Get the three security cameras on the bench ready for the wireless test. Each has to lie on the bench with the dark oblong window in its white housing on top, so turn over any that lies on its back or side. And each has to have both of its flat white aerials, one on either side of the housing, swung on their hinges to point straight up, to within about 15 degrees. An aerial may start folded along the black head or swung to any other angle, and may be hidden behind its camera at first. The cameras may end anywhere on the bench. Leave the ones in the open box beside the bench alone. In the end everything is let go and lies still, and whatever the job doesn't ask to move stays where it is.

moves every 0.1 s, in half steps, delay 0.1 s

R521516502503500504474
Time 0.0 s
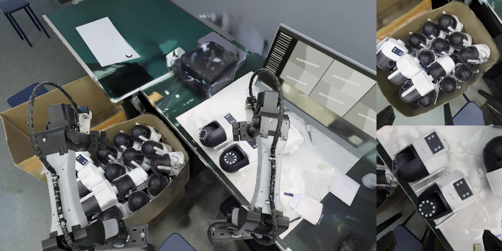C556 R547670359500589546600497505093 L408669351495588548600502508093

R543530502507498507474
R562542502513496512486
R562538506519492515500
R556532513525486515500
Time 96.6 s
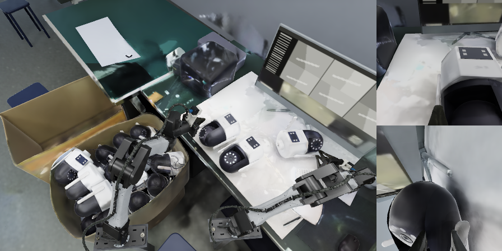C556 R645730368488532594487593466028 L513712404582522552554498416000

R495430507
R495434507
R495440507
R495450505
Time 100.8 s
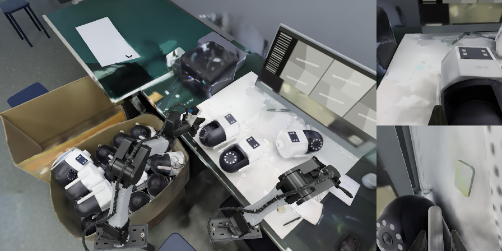C556 R639735362543543579469590468028 L513712404582522552554498416000

R505494497501504496500
R504494497
R502494498
R502496500
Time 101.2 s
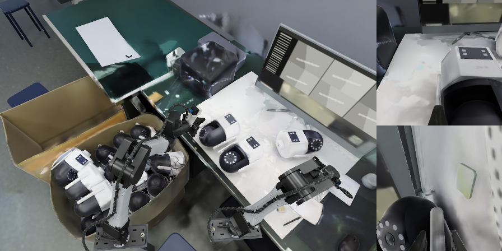C556 R640735362545542579470590469028 L513712404582522552554498416000

R502496500
R502496500
R500496500
hold
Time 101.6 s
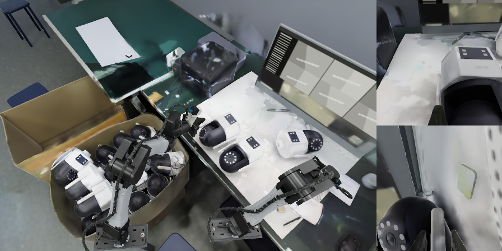C556 R640734361546541579471591470028 L513712404582522552554498416000

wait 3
R505500507
R511504514
R516506519
R519510523
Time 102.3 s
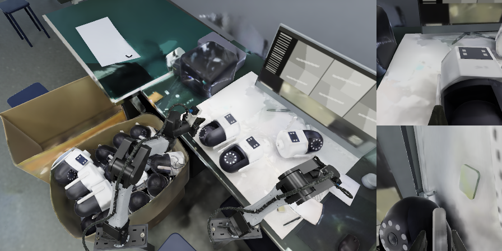C556 R640733362546540579471591470028 L513712404582522552554498416000

R514520518
R511534512497500505500
R509540513495500507500
R509536513497500507500
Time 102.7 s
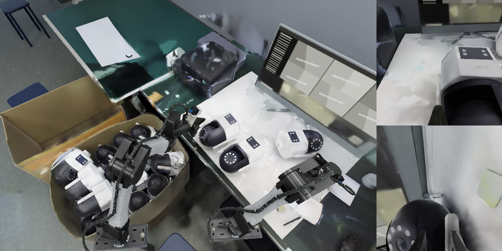C556 R643732364547539579473592471028 L513712404582522552554498416000

R509532513497500505500
R509534513497500507500
R506534509497500507500
R505532507497500505500
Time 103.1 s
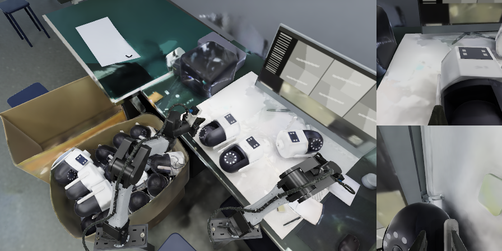C556 R644733366547539579473592471028 L513712404582522552554498416000

R501530506497500505500
R501530506497500505500
R501530506497500505500
R501530504497500505500
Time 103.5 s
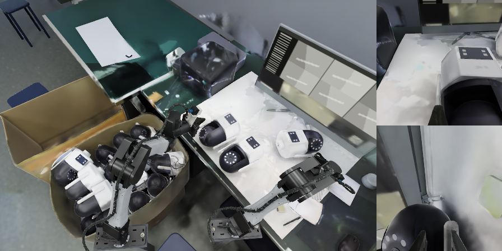C556 R644733366547539579473592471028 L513712404582522552554498416000

R501524504
R500512502
hold
R502496502
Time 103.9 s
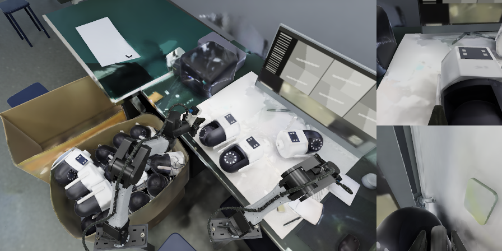C556 R644737366546541578471591470028 L513712404582522552554498416000

hold
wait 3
R498504502
R497506505
R496506503
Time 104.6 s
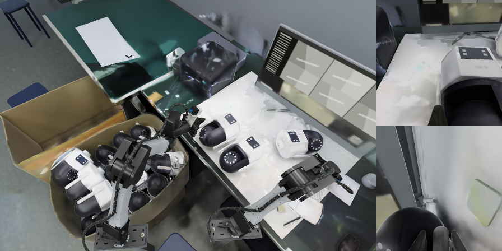C556 R644737367547541579471591470028 L513712404582522552554498416000

R498504502
hold
hold
R500502498500500500495
R500502498500500500495
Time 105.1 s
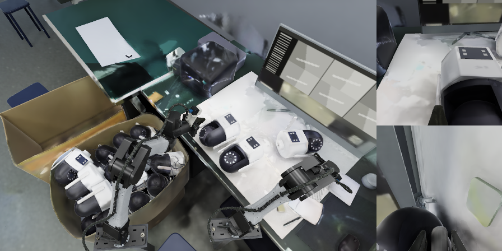C556 R644737367546541579471591470027 L513712404582522552554498416000

R500502498500500502490
R500502498500500502490
R500502498500500502490
R500502498500500500491
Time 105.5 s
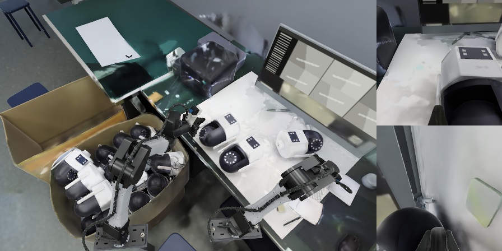C556 R644737367547541578471591470017 L513712404582522552554498416000

R500502498500500500495
R500502498500500500495
R502494500501500494495
R502488500502500489505
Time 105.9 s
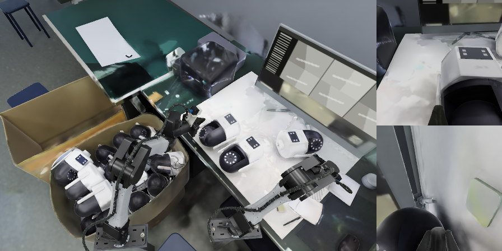C556 R644737367547541578471591470017 L513712404582522552554498416000

R506476501504500477500
R508466500505500466500
R508458500506500460500
R506452501505500456500
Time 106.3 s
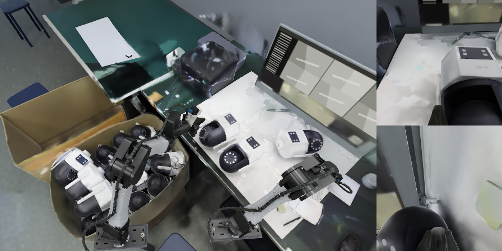C556 R645735367549536579478593472017 L513712404582522552554498416000

R506448501507500452500
R504448499507500452500
R502446500507500452500
R500446498506502450500
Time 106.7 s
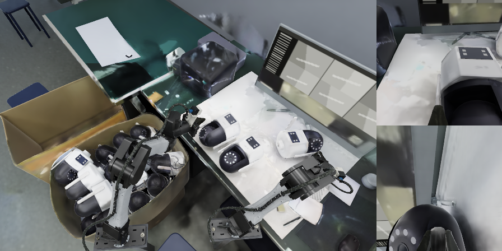C556 R645729367555523581496597475017 L513712404582522552554498416000

R496446499506502450500
R495446497506502450500
R491448498506502450500
R489448498506502450500
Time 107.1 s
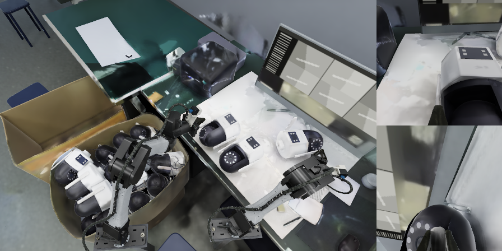C556 R645723367558508581516597479017 L513712404582522552554498416000

R491462498503502463500
R493474497501504473500
R496484499499504484500
R498490498500504490500
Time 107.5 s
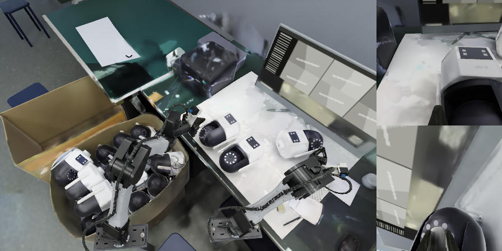C556 R645719367558497581531593482017 L513712404582522552554498416000

R498494498499502494500
R498496498499502494500
R498498498
hold
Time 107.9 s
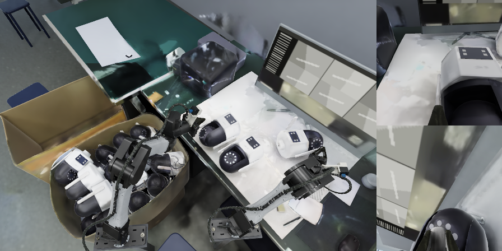C556 R644718367558495581533593481017 L513712404582522552554498416000

hold
hold
hold
R499500496500502500521
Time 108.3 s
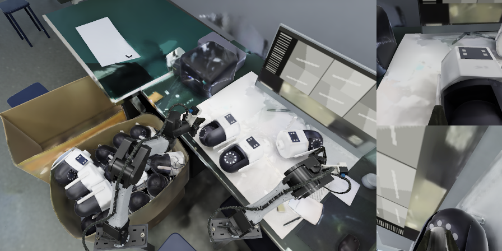C556 R644718367558495581534592481017 L513712404582522552554498416000

R499500494500502500521
R489502484500500500514
R481502475
R476500470495486503500
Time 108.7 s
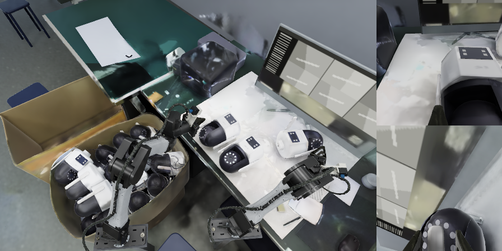C556 R643719366560495580534592480037 L513712404582522552554498416000

R479490467491474504500
R487478476485460505500
R486472491481450506500
R485476507480440510500
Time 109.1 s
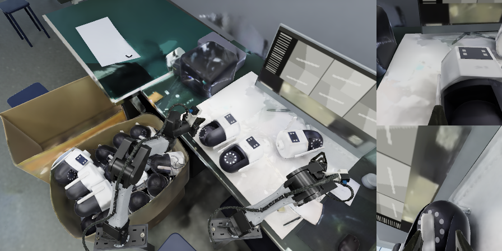C556 R642720360556500583532592478037 L513712404582522552554498416000

R484486513476436513500
R480494514475436517500
R478498511474436522500
R473496509474438524500
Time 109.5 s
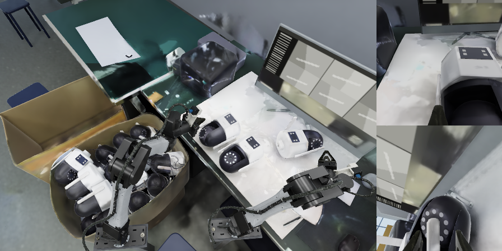C556 R645717361532512594538589475037 L513712404582522552554498416000

R471496508476438523500
R465498507478442525500
R460508506479446529500
R454528505484460532500
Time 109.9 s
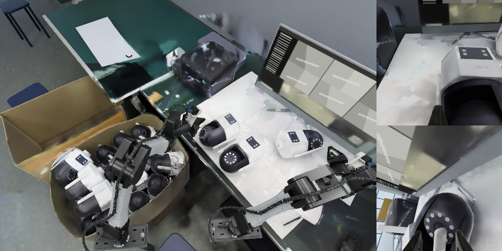C556 R648713364509525596545585474037 L513712404582522552554498416000

R448536504490472533500
R446528507496482531500
R456512513503488524500
R469496516505490517500
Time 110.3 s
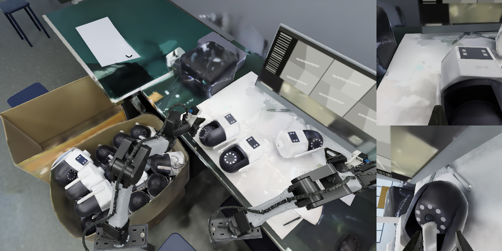C556 R646718364497533594541586471037 L513712404582522552554498416000

R473496518507492515500
R477498517505492515500
R481498516505494515500
R481500516505494517500
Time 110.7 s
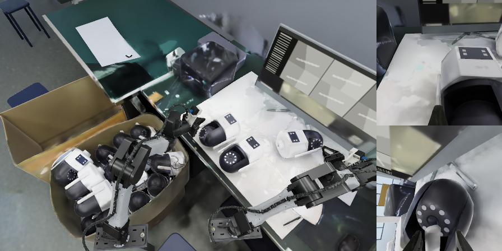C556 R644719367495533594542586472037 L513712404582522552554498416000

R483498518505496515500
R486496513505496515500
R485496509505496515500
R486498503503498516500
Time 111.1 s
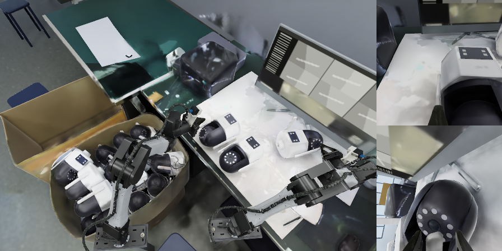C556 R644719369494532594542587473037 L513712404582522552554498416000

R486500501503498516500
R486500501503496516500
R484500501503496516500
R484500501503496516500
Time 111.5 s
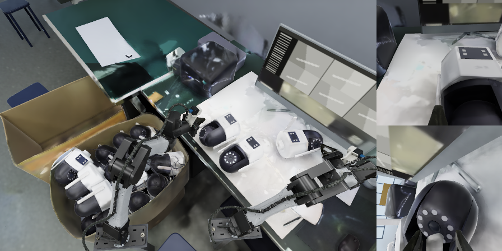C556 R644719369494532595541587473037 L513712404582522552554498416000

R486496501504496511500
R490496502504498507500
R494498501
R496500501
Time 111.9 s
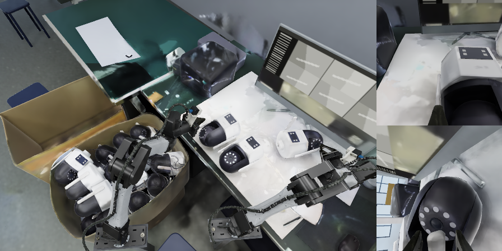C556 R642719369492530595536590474037 L513712404582522552554498416000

hold
hold
hold
hold
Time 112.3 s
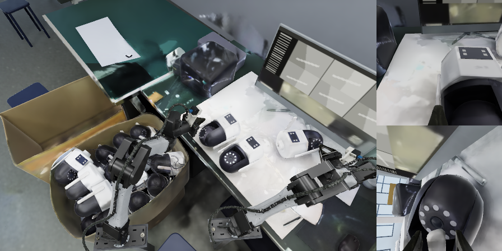C556 R642719369491530595535590475037 L513712404582522552554498416000

R502496500
R502496500
R502496500500500498493
R502496500500500498493
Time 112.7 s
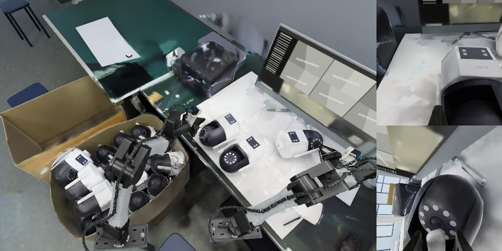C556 R642719369491530595535590475036 L513712404582522552554498416000

R502496500500500498486
R502496500500500498486
R502496500500500498486
R502496500500500498488
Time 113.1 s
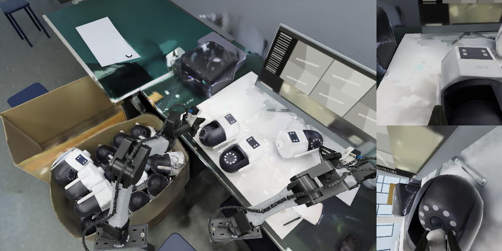C556 R642719369491530595535590475018 L513712404582522552554498416000

R502496500500500498489
R502496500500500498493
R502496500500500498493
R498488500502500489493
